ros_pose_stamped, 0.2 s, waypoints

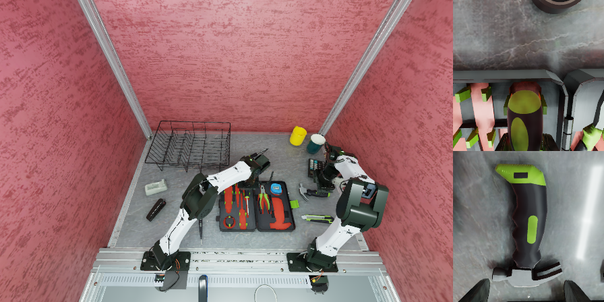R 314 -400 78, 0 0 -100, -100 6 0, 64. L 325 -48 53, 16 -2 -99, 0 -100 2, 26. Camera -113 58 898, 62 0 -78, 1 -100 1
right_pose: {position: {x: 0.3140, y: -0.4000, z: 0.0776}, orientation: {x: -0.687, y: 0.727, z: 0.002, w: 0.001}}
right_gripper: {position: 0.0645}
left_pose: {position: {x: 0.3246, y: -0.0484, z: 0.0526}, orientation: {x: 0.997, y: -0.002, z: 0.081, w: 0.011}}
left_gripper: {position: 0.0264}

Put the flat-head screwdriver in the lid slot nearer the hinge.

right_pose: {position: {x: 0.3134, y: -0.3999, z: 0.0782}, orientation: {x: -0.688, y: 0.725, z: 0.000, w: -0.001}}
right_gripper: {position: 0.0639}
left_pose: {position: {x: 0.3243, y: -0.0486, z: 0.0361}, orientation: {x: 0.997, y: -0.002, z: 0.073, w: 0.003}}
left_gripper: {position: 0.0000}
